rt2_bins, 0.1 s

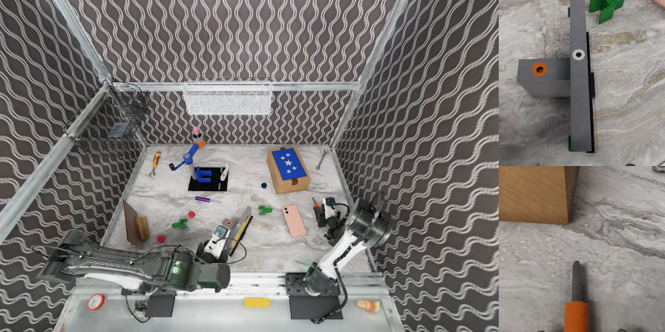R 320 -402 13, 89 24 -39, 26 -97 0, 40. L 95 27 168, 64 -35 -69, -48 -88 -1, 44. Camera -105 -61 883, 62 0 -79, 0 -100 1

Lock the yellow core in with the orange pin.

0 128 128 128 128 128 128 155 128 128 128 128 128 128 133
